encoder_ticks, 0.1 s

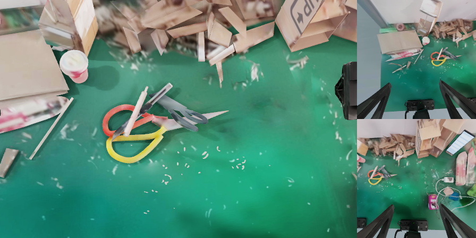R joints -6 76 96 -83 -3 -6, 274 -248 303, 46 1 -89, 1 -100 -1, 84. L joints 12 76 99 -85 7 10, 271 267 314, 49 -2 -87, -1 -100 1, 92. Camera 53 14 803, 36 -3 -93, -7 -100 0
1975,2914,3139,1103,2010,1981,84,2180,2913,3175,1084,2128,2167,92

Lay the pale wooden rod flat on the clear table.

2134,2964,3107,1123,2107,2190,77,2180,2913,3175,1084,2128,2167,92
